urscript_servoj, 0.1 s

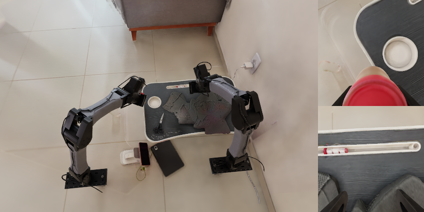R joints 16 110 79 -33 8 14, 445 -274 75, 45 -1 -89, -1 -100 0, 71. L joints -39 117 90 -34 -5 -10, 402 76 88, 44 -24 -87, -47 -88 1, 57. Camera -135 -4 995, 46 -3 -88, -9 -100 -2
servoj([0.2771, 1.9176, 1.3862, -0.5798, 0.1377, 0.2510]) # right
rq_move(58) # right
servoj([-0.6802, 2.0340, 1.5759, -0.5905, -0.0808, -0.1831]) # left
rq_move(97) # left

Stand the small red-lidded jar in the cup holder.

servoj([0.3587, 2.0253, 1.4861, -0.4574, 0.2184, 0.3045]) # right
rq_move(56) # right
servoj([-0.7199, 2.1460, 1.7431, -0.6626, -0.0798, -0.1656]) # left
rq_move(113) # left
